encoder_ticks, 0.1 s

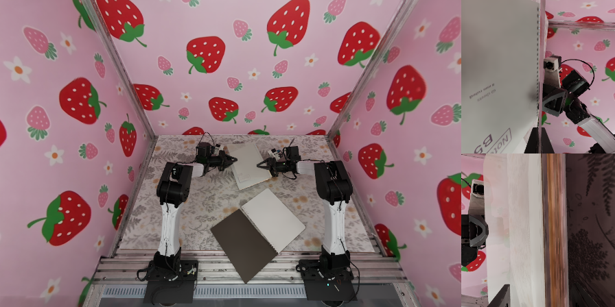R joints 8 132 82 -1 -63 35, 468 -91 49, 16 92 -35, 4 -36 -93, 56. L joints -12 132 81 23 60 -68, 491 50 93, 25 -94 -23, 9 -21 97, 3. Camera -113 68 887, 63 0 -77, 0 -100 -1
2142,3548,2978,2031,1329,2447,56,1909,3544,2965,2314,2731,1278,3

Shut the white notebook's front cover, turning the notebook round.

2146,3522,2975,2031,1350,2439,56,1909,3542,2964,2322,2731,1273,0
